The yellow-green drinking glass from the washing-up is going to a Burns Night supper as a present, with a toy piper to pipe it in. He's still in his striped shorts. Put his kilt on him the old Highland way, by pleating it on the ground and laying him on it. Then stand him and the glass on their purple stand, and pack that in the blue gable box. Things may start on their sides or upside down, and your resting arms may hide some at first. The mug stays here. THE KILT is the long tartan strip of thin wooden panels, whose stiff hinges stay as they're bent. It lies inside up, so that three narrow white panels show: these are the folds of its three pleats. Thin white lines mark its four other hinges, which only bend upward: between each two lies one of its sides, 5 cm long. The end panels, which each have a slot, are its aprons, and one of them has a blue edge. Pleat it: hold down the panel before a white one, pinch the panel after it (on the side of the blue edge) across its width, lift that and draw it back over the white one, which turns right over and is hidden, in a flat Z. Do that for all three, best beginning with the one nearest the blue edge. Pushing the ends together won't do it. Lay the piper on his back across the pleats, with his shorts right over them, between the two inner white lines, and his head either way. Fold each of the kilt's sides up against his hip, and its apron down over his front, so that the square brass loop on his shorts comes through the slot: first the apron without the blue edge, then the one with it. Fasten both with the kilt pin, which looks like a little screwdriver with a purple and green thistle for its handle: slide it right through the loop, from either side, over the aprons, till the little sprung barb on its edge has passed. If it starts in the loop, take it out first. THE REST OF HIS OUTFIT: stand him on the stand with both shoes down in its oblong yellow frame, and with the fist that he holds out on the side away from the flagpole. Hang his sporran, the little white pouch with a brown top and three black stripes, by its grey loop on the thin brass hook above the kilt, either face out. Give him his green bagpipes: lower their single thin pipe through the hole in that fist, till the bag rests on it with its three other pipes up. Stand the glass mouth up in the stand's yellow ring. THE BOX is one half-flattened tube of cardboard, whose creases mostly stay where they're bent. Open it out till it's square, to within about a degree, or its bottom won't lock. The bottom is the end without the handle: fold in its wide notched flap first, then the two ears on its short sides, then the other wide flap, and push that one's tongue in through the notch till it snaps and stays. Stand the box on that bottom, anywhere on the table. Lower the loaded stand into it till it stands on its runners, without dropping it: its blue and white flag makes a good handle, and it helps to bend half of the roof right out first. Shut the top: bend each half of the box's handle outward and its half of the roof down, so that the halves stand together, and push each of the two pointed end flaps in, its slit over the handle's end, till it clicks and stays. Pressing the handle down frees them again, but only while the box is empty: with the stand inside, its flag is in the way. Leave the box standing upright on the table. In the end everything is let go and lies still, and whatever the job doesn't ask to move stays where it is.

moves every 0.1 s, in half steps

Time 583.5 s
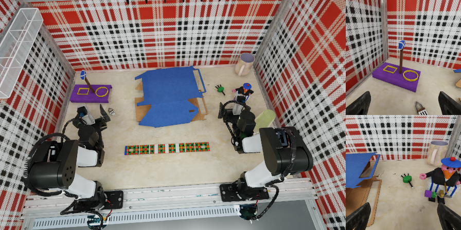C558 R569686382493521598600503506095 L405676367466502594594494534095

R473504486488498505500 L514496495492510505500
R446510473475496510500 L527490490481522513500
R450506473475498510500 L529488490483522513500
R454512469471500512500 L537488490479528517500
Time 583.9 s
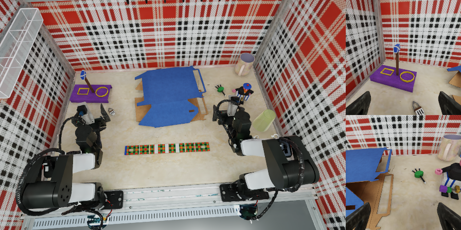C558 R560686377487529595599506512095 L408671365473503596596499527095

R454526467463502512500 L539508492469532518500
R462522474467504510500 L534508494471530518500
R452518469467502510500 L536496494473530518500
R450520467465502512500 L542498495471532518500
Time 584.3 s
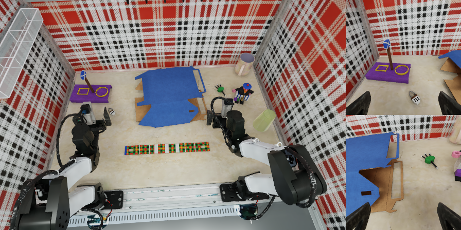C558 R552690372482543588598513514095 L413671363484514598599509515095

R458516469469502510500 L536498494475528516500
R452512469467502512460 L545498489475532516471
R448514465465502512460 L553504485471534518471
R454508471471502510460 L549500487477532517484
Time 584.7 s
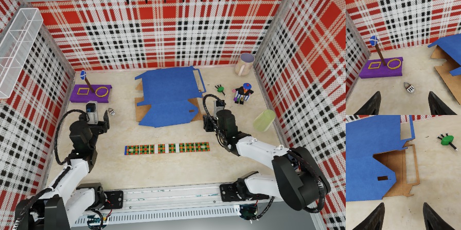C558 R542693366476557579597520515051 L418671361495525597599517500067

R452510467469500512460 L551496485481534515500
R450514465467500512460 L555504483481538513500
R450510467469500512474 L551500483483536511500
R438514462467496512491 L555494481487538509500
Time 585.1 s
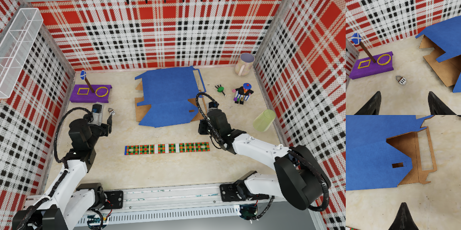C558 R532695360470567568595527515000 L424674358509536593596522482066

R436522458461496514500 L559492480489540509500
R440522460463494512500 L557492482492538507500
R436520458461494514500 L561494480492540507500
R433520454459494513500 L565498478490542507500
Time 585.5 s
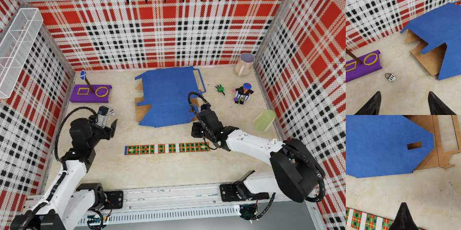C558 R523699354464576555593534514000 L431677355520543588592523467066

R438516458463494512500 L559494480494538508500
R435516456463496512500 L561498478492540507500
R433516454461496514500 L564506476488542507500
R442512460465496512500 L557502480490538505500
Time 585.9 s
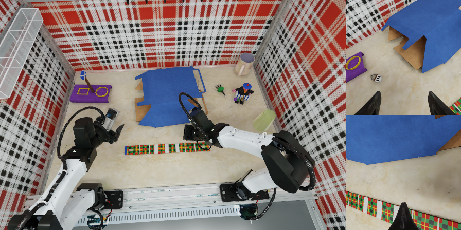C558 R513702347458582539590541511000 L438680351533551580584523451066

R438512458465496512500 L560504478490540505500
R435514454461496512500 L564504472490542507500
R440510460467496510500 L558498478492538505500
R437512456463494510500 L560500476490538505500
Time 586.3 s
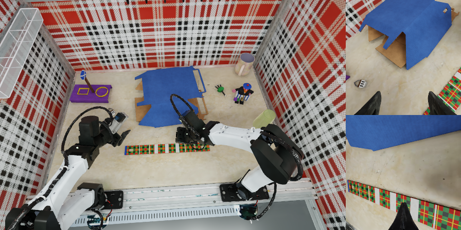C558 R504705342453585524588547507000 L446683348543558569573522436066

R435512454461494510500 L560504474488540505500
R442510460465494510500 L554502475490536503500
R439512454463494510500 L554504475490538503500
R435512450461494512500 L556506473490540503500
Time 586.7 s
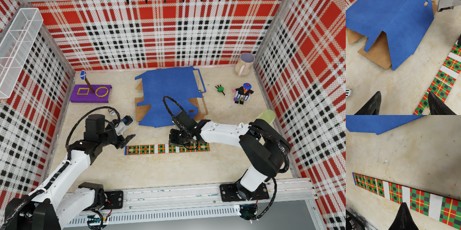C558 R495707336448585509586552501000 L453687344551564557562519424066

R440510458465494510500 L552502477492536501500
R462504470476496506500 L556508473490540501500
R483496485486500503500 L560514470488544499500
R494492498496500502500 L572522472488552495500
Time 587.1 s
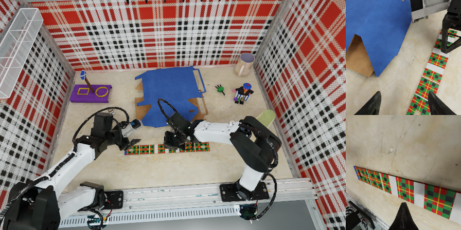C558 R489709332446584500584554497000 L460692341558570542546515413066

R500494506500500500500 L578526475493554490500
R500496506 L574530477493554486500
R500496504 L567524480497550482500
R498496502 L557510488499542482500
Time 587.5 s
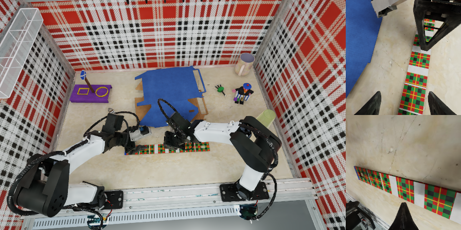C558 R489709332446584500584554497000 L468702336566572522526505404066

R498496502 L551502491501536482500
R498496502 L547498493503532482500
R498496502 L543500491501530484500
R498496502 L537498490499526486500
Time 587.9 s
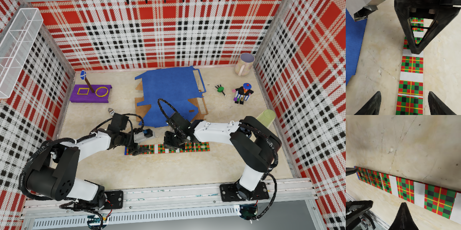C558 R489708332446584500584554497000 L473706334571570511513502401066

R498496502 L533494492499524486500
L530492494499520486500
L527490492499518488500
L523486491499514488500
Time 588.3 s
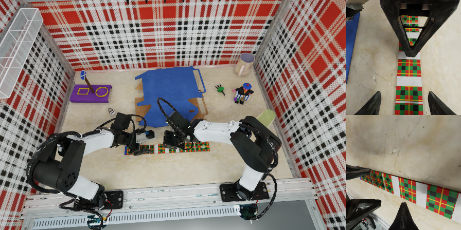C558 R489708333445584500584555498000 L475707334572569507508502400066

L518482495501510488500
L512486493499506492500
L507490490494504494500
L503496486492502496500
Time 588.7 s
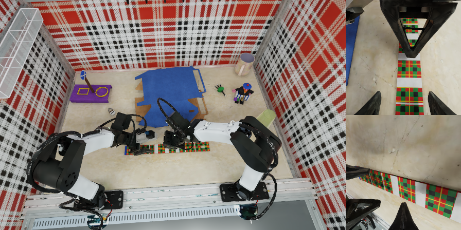C558 R489708332446584500584554498000 L475707334572569507507502400066

L503496486492502496500
L503494486492502496500
L503494486492502496500
L503496486492502496500
L503496486492502496500
L503494486492502496500
L503494486492502496500
L503494486492502496500
L503494486492502496500
L503494486492502496500
L505494486492504496500
L505494488494504496500
L504494492
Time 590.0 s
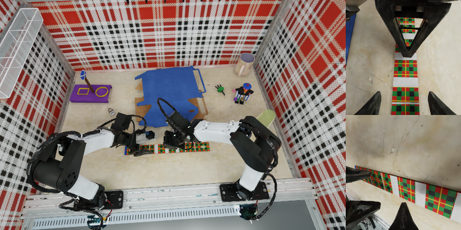C558 R489708332446584499584554498000 L475707333573569504507499400066

L504494496
L504494498
L504494498
L504494500
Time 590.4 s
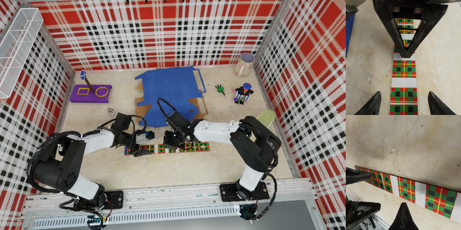C558 R489708332446584499584554498000 L475707332573568503506498400066

L504494502
L502496502
L502496504
L502496504
L502496504
L502496504
R496514502 L500508504
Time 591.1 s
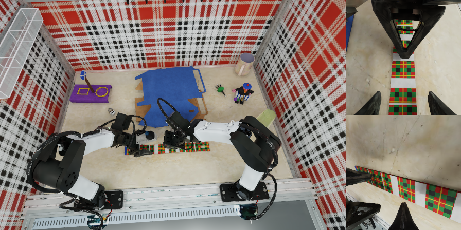C558 R489708332446584499584554498000 L475707332574568503506498400066

R492528505500502500500 L500520504
R492526505 L500520504
R492524505 L498528502
R492520505 L496528498
